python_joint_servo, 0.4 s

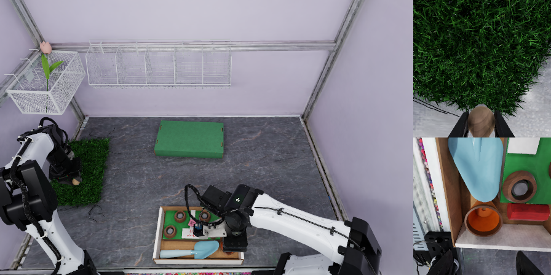R joints 57 74 58 -74 -1 -33, 103 -135 108, -3 2 -100, 100 -1 -3, 65. L joints 22 111 90 -70 0 1, 330 436 78, -3 -1 -100, 36 -93 0, 26. Camera -128 -54 864, 65 -1 -76, -1 -100 0
right.servo_j([1.003, 1.286, 1.010, -1.298, -0.020, -0.575])
right.gripper.move(0.065)
left.servo_j([0.384, 1.938, 1.570, -1.230, 0.002, 0.016])
left.gripper.move(0.026)

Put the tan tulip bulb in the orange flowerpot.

right.servo_j([1.001, 1.277, 1.038, -1.319, -0.013, -0.577])
right.gripper.move(0.064)
left.servo_j([0.383, 1.907, 1.586, -1.242, 0.007, 0.015])
left.gripper.move(0.019)
